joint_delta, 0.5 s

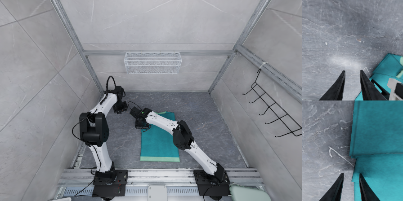R joints 55 150 136 -65 0 54, 320 141 20, 12 17 -98, 0 -99 -17, 34. L joints -4 114 96 -64 0 -27, 413 284 107, 14 -1 -99, 40 -91 7, 33. Camera -47 64 799, 64 0 -77, 0 -100 0

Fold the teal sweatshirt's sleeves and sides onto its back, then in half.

R500498495504500500496 L500500500500500500501
